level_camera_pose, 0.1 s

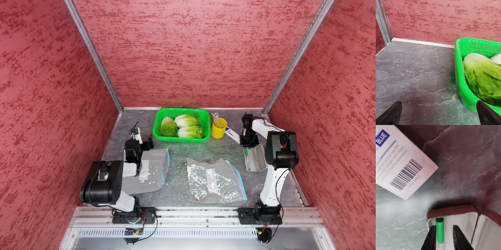R 384 843 499, 18 98 -2, 98 -18 -10, 21. L -264 758 515, -2 30 95, 99 -12 6, 93. Camera 882, 0 78 63, 100 -1 0
R596711375518598498598482490021 L434689379498530595599488506093

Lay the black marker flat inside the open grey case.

R596710375517598497598483490020
